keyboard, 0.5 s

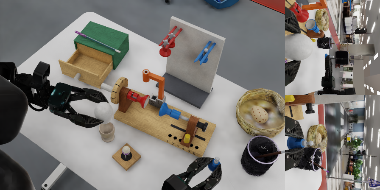R 196 849 382, 72 14 68, 68 0 -73, 19. L -108 825 530, 95 14 -27, -27 0 -96, 55. Camera 967, 0 81 59, 100 0 0

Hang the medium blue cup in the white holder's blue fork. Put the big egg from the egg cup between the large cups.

R> a15 r24 w48 q5 x19 L> x10
